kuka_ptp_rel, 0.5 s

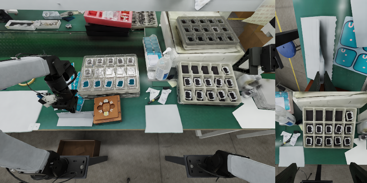R joints -12 78 98 -84 -6 -11, 279 -351 303, 45 1 -89, 0 -100 -1, 92. L joints -1 103 66 -73 1 -91, 228 302 50, -35 -2 -94, 94 1 -35, 8. Camera 51 4 568, 48 -1 -88, -1 -100 1

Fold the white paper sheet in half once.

L: PTP_REL {A1 -0.19, A2 0.01, A3 -0.01, A4 0.10, A5 -0.07, A6 0.02}
L: GRIP(23.6)
